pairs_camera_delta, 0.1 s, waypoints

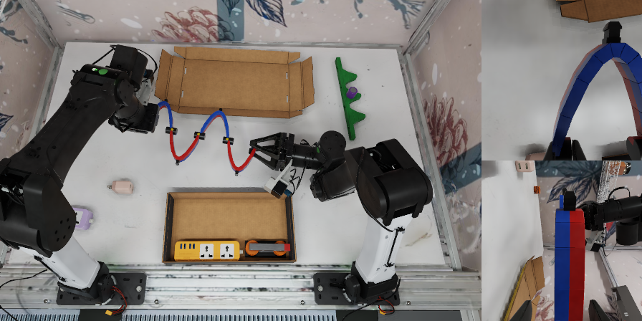R 34 -31 806, -98 -17 4, 3 -37 -93, 47. L -237 -85 805, 0 19 98, 98 17 -4, 13. Camera 847, 2 -38 -92

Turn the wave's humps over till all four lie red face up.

R: position x=-1 y=+1 z=+1 rotation rx=-0.7 ry=+0.2 rz=+0.0 grip=+1 | L: rotation rx=-0.3 ry=+0.2 rz=+0.2 grip=-13
